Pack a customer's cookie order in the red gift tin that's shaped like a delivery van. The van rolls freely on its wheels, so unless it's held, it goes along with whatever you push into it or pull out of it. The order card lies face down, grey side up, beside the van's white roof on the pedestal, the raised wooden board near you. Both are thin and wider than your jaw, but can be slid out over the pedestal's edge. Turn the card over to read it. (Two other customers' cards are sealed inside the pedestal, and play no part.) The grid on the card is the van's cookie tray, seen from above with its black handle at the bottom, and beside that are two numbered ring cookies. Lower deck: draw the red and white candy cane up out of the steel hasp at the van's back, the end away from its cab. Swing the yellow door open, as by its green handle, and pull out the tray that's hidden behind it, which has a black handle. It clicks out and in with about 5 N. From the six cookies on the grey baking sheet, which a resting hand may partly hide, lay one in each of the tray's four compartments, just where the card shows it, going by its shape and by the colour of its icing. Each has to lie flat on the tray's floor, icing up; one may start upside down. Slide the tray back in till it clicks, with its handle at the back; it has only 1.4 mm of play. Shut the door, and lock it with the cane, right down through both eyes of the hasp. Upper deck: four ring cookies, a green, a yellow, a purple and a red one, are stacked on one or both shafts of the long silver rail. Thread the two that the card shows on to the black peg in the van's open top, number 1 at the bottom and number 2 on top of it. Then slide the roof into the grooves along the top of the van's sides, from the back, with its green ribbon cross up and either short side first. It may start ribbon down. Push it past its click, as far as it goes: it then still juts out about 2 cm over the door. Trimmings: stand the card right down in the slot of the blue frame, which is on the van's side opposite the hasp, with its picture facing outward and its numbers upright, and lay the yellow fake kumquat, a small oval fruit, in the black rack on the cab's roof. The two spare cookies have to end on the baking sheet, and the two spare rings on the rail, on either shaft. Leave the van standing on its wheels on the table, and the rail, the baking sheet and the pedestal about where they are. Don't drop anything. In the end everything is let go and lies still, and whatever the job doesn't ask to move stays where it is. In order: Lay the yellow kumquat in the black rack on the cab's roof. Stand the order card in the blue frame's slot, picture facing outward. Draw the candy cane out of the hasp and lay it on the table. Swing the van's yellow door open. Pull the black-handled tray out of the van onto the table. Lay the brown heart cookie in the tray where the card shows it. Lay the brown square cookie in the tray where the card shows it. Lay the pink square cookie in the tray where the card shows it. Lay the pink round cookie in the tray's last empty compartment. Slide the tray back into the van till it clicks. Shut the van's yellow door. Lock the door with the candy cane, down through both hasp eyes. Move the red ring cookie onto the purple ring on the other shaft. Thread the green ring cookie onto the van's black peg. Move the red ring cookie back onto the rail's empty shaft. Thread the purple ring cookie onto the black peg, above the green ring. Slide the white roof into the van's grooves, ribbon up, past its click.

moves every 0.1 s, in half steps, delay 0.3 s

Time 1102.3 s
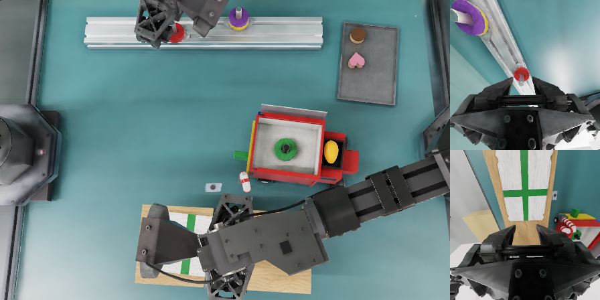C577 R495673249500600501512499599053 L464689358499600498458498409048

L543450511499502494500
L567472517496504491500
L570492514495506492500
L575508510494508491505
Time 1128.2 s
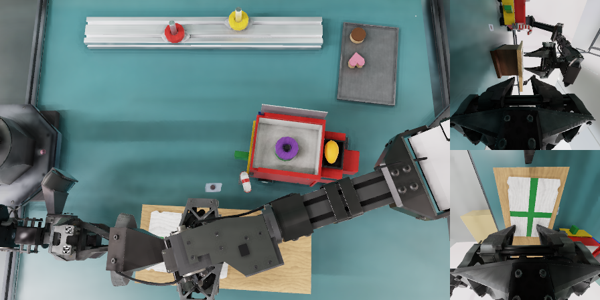C577 R483677248500600500504500600053 L452679251600499494498400498039

R495506508
R495506504
R500500500
R500500500
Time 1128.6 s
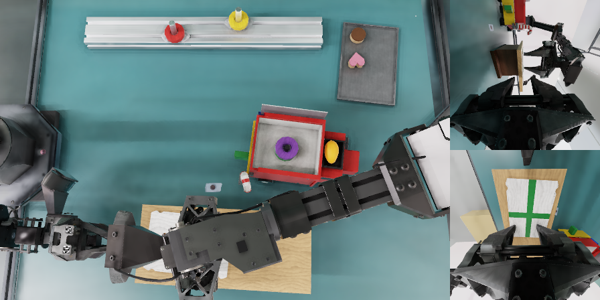C577 R483677248500600499504501600053 L452679251600499494498400498039

hold
hold
hold
hold
hold
hold
hold
R498502503
R495502508
R496500507
R496502507
R496502507
R496502507
R500500500
R500500500
hold
hold
hold
hold
hold
hold
R498500503
R496502507
R496500507
R496500507
R497502505
R497502505
R500500500
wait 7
R522500500500502500500
R540498500500504500500
R540498500
R543498496499504497500
R542498494
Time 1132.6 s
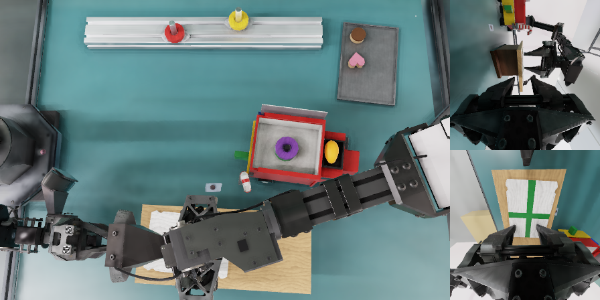C577 R483677249499600499504501600053 L452679251600499494498400498039

R540498492
R537496490501502498500
R534498488
R532500487
